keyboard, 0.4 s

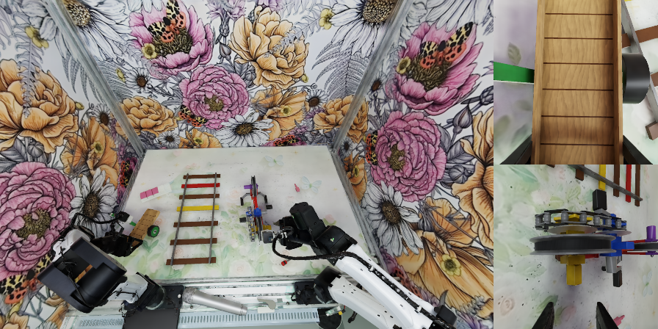R 109 722 285, -50 76 42, -9 -52 85, 36. L -454 810 273, 35 84 42, 92 -23 -31, 66. Camera 885, 0 77 63, 100 0 0

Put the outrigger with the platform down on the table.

R> x1 L> a2 f20 s1 q1 j1 x41
